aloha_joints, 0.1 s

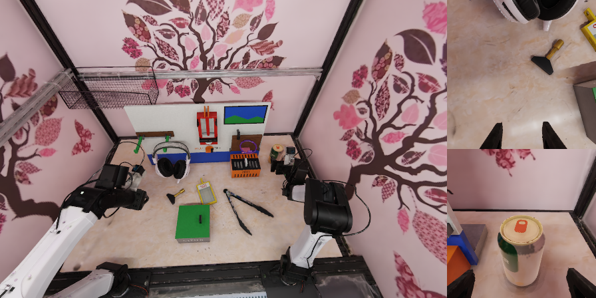R joints -15 104 40 49 -15 -4, 470 -383 115, 97 2 -25, 2 -100 0, 91. L joints -11 64 58 -56 2 3, 259 244 172, 45 -12 -88, -26 -97 0, 38. Camera -73 -51 817, 66 -4 -75, -5 -100 1
[-0.193, 1.115, 1.013, -0.985, 0.043, 0.049, 0.41, -0.262, 1.813, 0.701, 0.851, -0.270, -0.065, 0.98]

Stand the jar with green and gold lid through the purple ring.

[-0.193, 1.115, 1.013, -0.985, 0.043, 0.049, 0.42, -0.241, 1.910, 0.803, 0.843, -0.247, -0.059, 0.99]
